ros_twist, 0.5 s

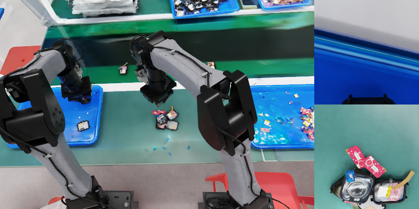R 322 25 92, -10 -2 -99, 65 -76 -5, 22. L 374 326 34, 3 3 -100, 29 -96 -2, 37. Camera -3 0 702, 46 5 -89, 2 -100 -5

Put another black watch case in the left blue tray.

right_twist: {linear: {x: -0.001, y: 0.000, z: 0.000}, angular: {x: 0.01, y: 0.00, z: -0.01}}
right_gripper: {position: 0.021}
left_twist: {linear: {x: -0.001, y: 0.001, z: 0.000}, angular: {x: 0.01, y: 0.01, z: -0.01}}
left_gripper: {position: 0.032}
